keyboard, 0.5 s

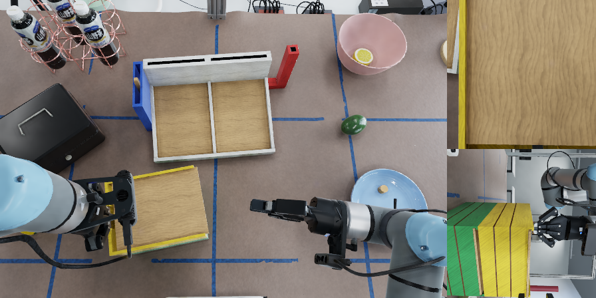R 80 605 84, -99 0 16, 0 -100 0, 25. L -225 603 58, 1 100 0, 20 0 -98, 1. Camera 786, 2 95 33, 100 -2 0

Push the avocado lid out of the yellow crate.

L> d67 f2 w13 i2 l7 x1
